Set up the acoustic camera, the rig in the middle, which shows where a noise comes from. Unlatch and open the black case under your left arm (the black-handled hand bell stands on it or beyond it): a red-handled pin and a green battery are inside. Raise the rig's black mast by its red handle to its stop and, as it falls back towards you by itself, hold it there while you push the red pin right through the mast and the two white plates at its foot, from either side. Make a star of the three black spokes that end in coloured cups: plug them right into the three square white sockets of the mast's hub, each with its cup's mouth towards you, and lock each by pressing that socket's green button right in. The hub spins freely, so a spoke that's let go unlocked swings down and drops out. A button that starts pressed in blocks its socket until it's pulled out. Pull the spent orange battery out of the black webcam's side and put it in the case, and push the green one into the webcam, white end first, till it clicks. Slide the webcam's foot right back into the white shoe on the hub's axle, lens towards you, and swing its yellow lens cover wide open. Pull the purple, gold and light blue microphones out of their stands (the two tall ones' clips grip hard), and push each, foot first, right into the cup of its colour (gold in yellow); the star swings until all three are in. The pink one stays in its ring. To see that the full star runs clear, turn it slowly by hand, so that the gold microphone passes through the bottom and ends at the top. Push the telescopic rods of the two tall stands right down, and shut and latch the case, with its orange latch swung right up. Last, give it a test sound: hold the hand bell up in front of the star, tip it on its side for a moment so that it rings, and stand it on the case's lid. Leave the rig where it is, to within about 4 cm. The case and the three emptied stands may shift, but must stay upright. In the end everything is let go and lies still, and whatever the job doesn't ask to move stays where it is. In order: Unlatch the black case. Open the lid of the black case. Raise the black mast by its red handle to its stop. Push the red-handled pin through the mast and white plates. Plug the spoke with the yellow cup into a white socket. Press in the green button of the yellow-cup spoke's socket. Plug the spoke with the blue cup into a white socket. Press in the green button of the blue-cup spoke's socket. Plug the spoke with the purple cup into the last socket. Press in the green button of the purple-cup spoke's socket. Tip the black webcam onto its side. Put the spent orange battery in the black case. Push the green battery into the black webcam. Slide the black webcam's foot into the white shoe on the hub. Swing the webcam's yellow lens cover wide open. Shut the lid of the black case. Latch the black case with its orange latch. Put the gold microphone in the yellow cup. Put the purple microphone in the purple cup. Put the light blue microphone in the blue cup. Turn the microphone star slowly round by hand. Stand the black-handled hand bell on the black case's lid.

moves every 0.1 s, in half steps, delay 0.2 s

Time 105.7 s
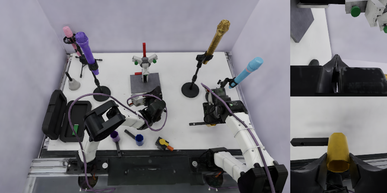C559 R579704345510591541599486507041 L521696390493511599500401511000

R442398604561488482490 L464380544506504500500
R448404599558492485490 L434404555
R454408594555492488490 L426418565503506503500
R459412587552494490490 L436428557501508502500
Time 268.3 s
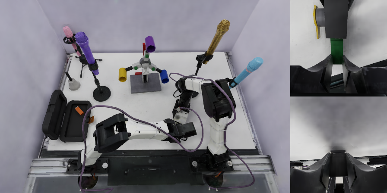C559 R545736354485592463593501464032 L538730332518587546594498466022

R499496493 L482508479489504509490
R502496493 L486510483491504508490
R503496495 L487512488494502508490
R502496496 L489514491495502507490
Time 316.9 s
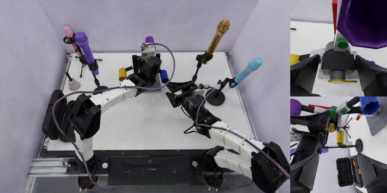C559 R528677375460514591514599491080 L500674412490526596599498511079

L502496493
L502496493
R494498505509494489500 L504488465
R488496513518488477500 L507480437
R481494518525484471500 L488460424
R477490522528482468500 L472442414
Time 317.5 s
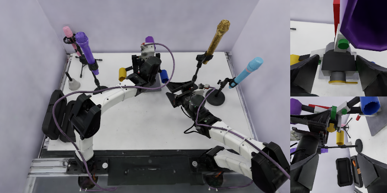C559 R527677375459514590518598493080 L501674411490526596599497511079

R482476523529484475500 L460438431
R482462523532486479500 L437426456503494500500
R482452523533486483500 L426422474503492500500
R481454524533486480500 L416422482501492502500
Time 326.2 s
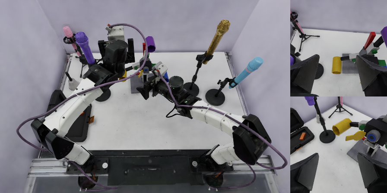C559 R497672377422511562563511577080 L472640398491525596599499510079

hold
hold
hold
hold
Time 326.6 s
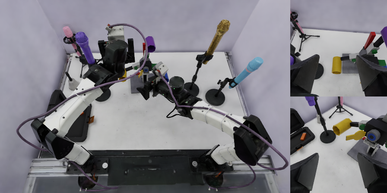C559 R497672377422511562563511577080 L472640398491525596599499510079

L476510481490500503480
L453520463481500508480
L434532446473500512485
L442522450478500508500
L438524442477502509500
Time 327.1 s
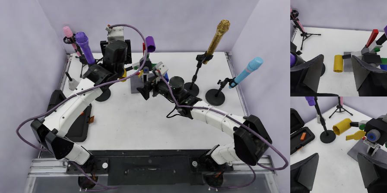C559 R497672377422511562563511577080 L469642396489530595599502511060

L440532438472504510500
L430546433466504513500
L442542444471502512500
L444542440471504512500
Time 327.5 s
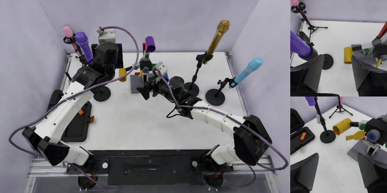C559 R497672377422511562563511577080 L460644389487538592599506512060

L441542437468504514500
L431550430463506515500
L444538443470504515500
L443540438470506515500
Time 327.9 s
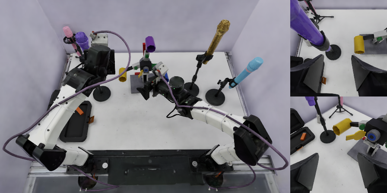C559 R497672377422511562563511577080 L451648383484548586599512512060

L441544437469508513500
L429550432465506514500
L444538443471506512500
L446540449474508509500
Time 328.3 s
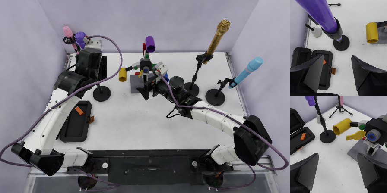C559 R497672377422511562563511577080 L442653376481557580598518511060

L443548454475510505500
L427558451473508502500
L448540460480510501500
L454538468485512497500
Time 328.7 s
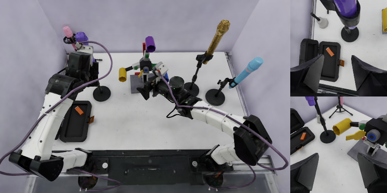C559 R497672377422511562563511577080 L431658371478564574597521510060

L455544475485514494500
L441556477484514490500
L454536486491512492500
L462532493495516491500
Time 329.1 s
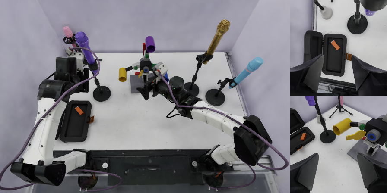C559 R497672377422511562563511577080 L421665366478571568597520510060

L464530494497518490500
L448540491495516488500
L458530494498512491500
L465532498497516490500
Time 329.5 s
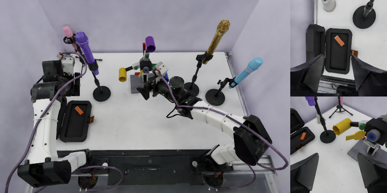C559 R497672377422511562563511577080 L411670364481575564598516510060

L464536501498518488500
L448548500494516487500
L457544499494514490500
L463544503495516488500
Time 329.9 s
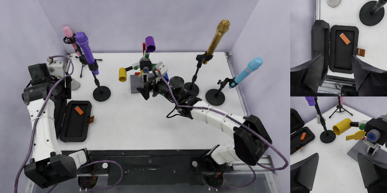C559 R497672377422511562563511577080 L402675362484576563599512510060

L462542501497518487500
L452546499496516485500
L457542499495514488500
L471536503497516490500
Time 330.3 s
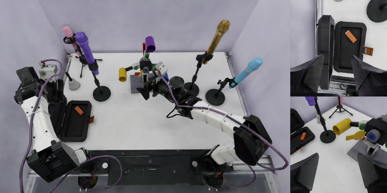C559 R497672377422511562563511577080 L392681360488579559599508509060

L480524504499516490500
L479520502502514490500
L477518501501510492500
L485512504502512493500
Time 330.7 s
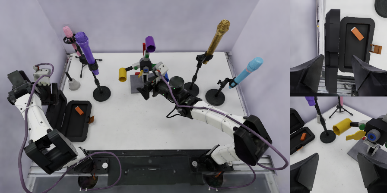C559 R497672377422511562563511577080 L386687359492582556600504507060

L491504508505512493500
L492502509505510493500
L489500509505508493500
L489498509506508495500
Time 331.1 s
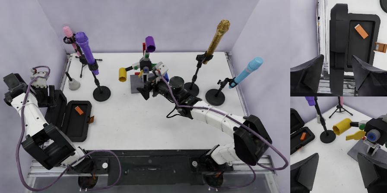C559 R497672377422511562563511577080 L383690358495584554600502506060

L489496509506508495500
L495494510506508495500
L499490511506508495500
L505488512507508496500
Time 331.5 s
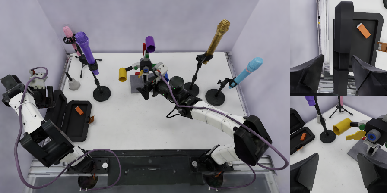C559 R497672377422511562563511577080 L381691358496584554600501506060

L506488510507508496500
L506488508507508496500
L506488508507508496500
L506490508505506496500
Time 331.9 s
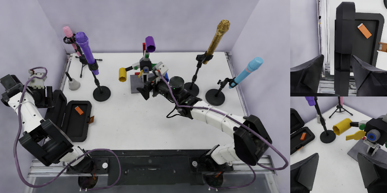C559 R497672377422511562563511577080 L381691359496584554600501505060

L505492506503504497500
L504498502
L506504498
L505506496
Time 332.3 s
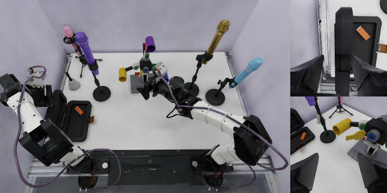C559 R497672377422511562563511577080 L381689360498582557600501502060

L503506495
L502504496
L502504496
hold
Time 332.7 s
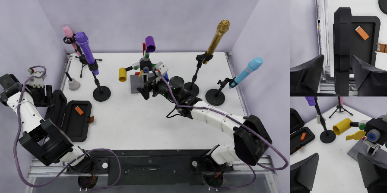C559 R497672377422511562563511577080 L381690360499582557600500502060

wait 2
L506514508498500504500
L514526517499500508500
L512538524499500508500
L506542526499498508500
L494530526503494510500
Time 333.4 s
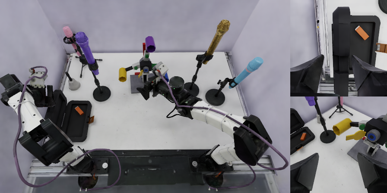C559 R497672377422511562563511577080 L383693361501583555600500500060

L487518522503492510500
L488522520502494506500
L489522517501494504500
L491526518500494503500
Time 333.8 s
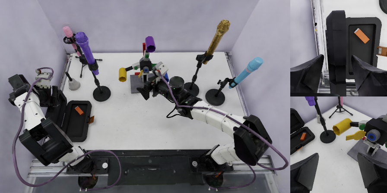C559 R497672377422511562563511577080 L383696364498582557600503499060

L494530515500494503500
L497528515500494503500
L494526515500494503500
L493522514500494503500
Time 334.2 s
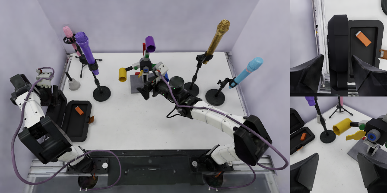C559 R497672377422511562563511577080 L383698366498582557600503500060

L495518510500494503500
L497514505498494504500
L497512503498496504500
L497512503
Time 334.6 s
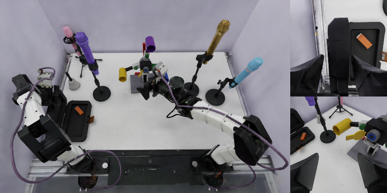C559 R497672377422511562563511577080 L382700367498582557600503500060

L497512503
L498510501
L498506501
hold
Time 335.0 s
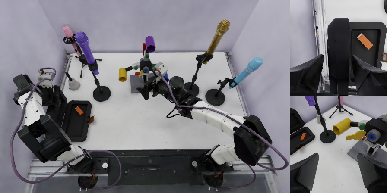C559 R497672377422511562563511577080 L382701367496583556600504501060

hold
hold
hold
hold
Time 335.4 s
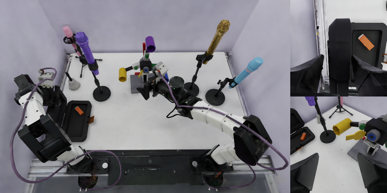C559 R497672377422511562563511577080 L382701367495582556600505502060

L502500499500500497460
L502500499500500497460
L502500499499500498460
L502500499499500498463
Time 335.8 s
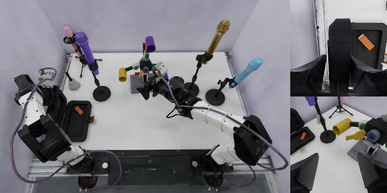C559 R497672377422511562563511577080 L382701367495582556600505502037

L502500499499500498463
L502500499500500497463
L516500500499500514490
L531500500499500530490
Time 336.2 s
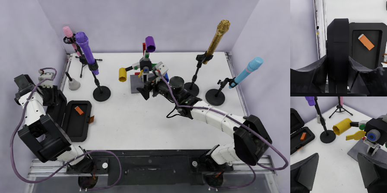C559 R497672377422511562563511577080 L382701367495582556600505502037

L544502499501498544490
L551502499500498550490
L547506497500496550490
L541510496500492550490
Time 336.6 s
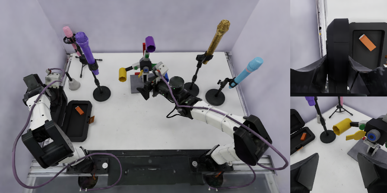C559 R497672377422511562563511577080 L388701368482580557597523499037

L537514495501490551490
L536516496501490551490
L535520494501490551490
L533522496501490551490
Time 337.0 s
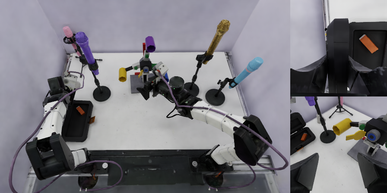C559 R497672377422511562563511577080 L396703368462573557588547498037

L529526494503490553490
L529528494503492553490
L526532494503492553490
L525534495503492553490
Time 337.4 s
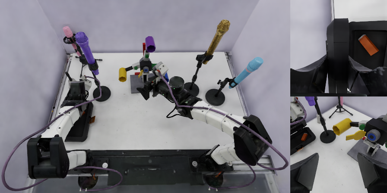C559 R497672377422511562563511577080 L403706368444560557572569499037

L512524495503492537490
L506524495503492534490
L506522495502494530490
L509524495502496530490
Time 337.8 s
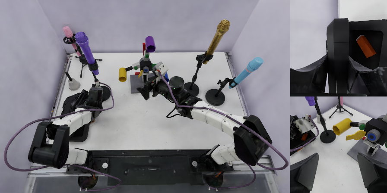C559 R497672377422511562563511577080 L407710369431546556555584499037

L505518493501496523490
L502514493501496520490
L502514493501498517490
L505518493501498520490
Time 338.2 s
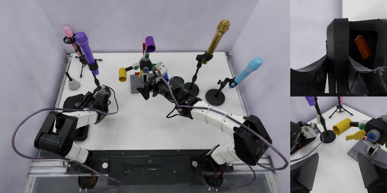C559 R497672377422511562563511577080 L409713369425536556544590500037

L505518493501498520490
L505518493501498520490
L502514493500498516490
L499508493501498510490
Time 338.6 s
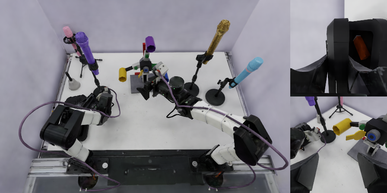C559 R497672377422511562563511577080 L410716369422529556534594500037

L496504493
L496502493
L496502493
L496502493
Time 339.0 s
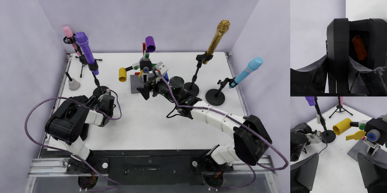C559 R497672377422511562563511577080 L411716369421526556531595500037

L496502495
L496502495
L496502495
L499500496
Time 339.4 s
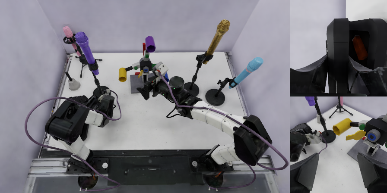C559 R497672377422511562563511577080 L411717369421525556530595500037

L499500496
hold
L497500497
L497500497
L497500497
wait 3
L500500497500500500515
L502500499500500500515
L500500500500500500515
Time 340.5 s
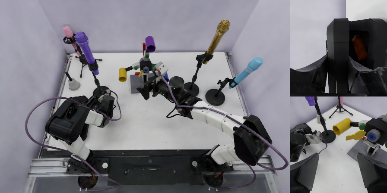C559 R497672377422511562563511577080 L411717368421525556530595500037

L501496504
L501492507
L504492507
L502492509
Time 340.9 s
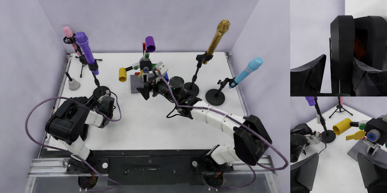C559 R497672377422511562563511577080 L410718367421526555531595500051

L516488497
L527486488
L534482482
L528478487507498499500
L520474486509494498500
L514474486510492499500
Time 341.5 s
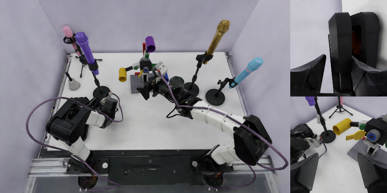C559 R497672377422511562563511577080 L415718365422527556530595495051

L515474487508494501500
L515474487508496501500
L514472486508496501500
L514472488511494501500
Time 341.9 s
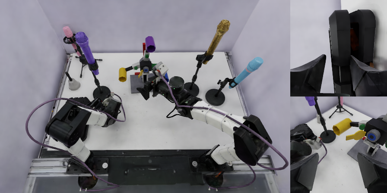C559 R497672377422511562563511577080 L417718364422528556530595495051

L514472488511494501500
L509472492511494501500
L503474495510496502500
L499476496510496502500
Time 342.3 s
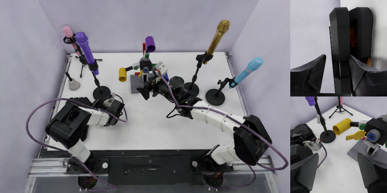C559 R497672377422511562563511577080 L419717362422529555532595496051

L499476498508496504500
L500476500508498504500
L500476500508498504500
L501476502508498504500
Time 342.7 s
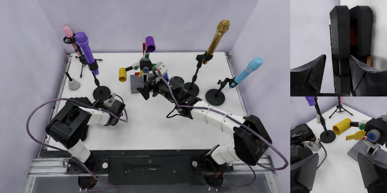C559 R497672377422511562563511577080 L419717361421529555532595496051

L500480503508498504500
L500488503507498502500
L501494504
L503498503
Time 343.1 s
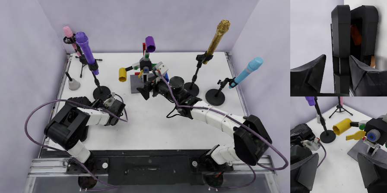C559 R497672377422511562563511577080 L419715361420526555530595499051

L503500503
hold
hold
hold
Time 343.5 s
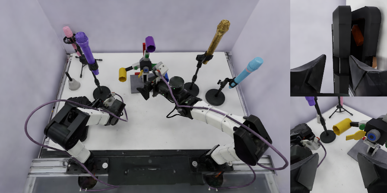C559 R497672377422511562563511577080 L419714361420525555530596500051

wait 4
L530500498494502484460
L559498495489504468460
L580502490483504455460
L579518470472504448486
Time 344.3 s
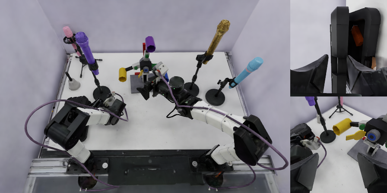C559 R497672377422511562563511577080 L423712364422527557534594503014

L554544446463500447493
L541558440459498445500
L525572440459494445500
L520576446463494450500
